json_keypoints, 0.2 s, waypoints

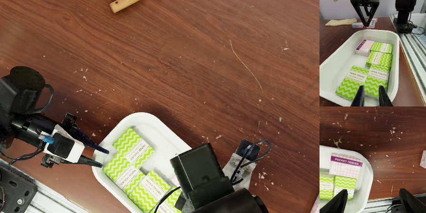R 182 -115 114, 13 -13 -98, 2 -99 14, 77. L 147 118 78, 8 -95 -31, -100 -6 -6, 20. Camera 161 -7 774, 18 10 -98, 49 -87 0
{"right": {"points": [166.6, -99.4, 231.7, 180.7, -67.3, 107.2, 182.6, -163.2, 120.3]}, "left": {"points": [137.6, 231.8, 115.1, 126.8, 116.7, 77.3, 166.9, 119.2, 79.7]}}

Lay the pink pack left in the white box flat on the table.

{"right": {"points": [164.3, -70.7, 230.8, 195.6, -36.1, 110.1, 178.4, -131.3, 117.4]}, "left": {"points": [132.0, 234.1, 106.7, 123.8, 121.2, 62.1, 164.1, 125.2, 62.9]}}
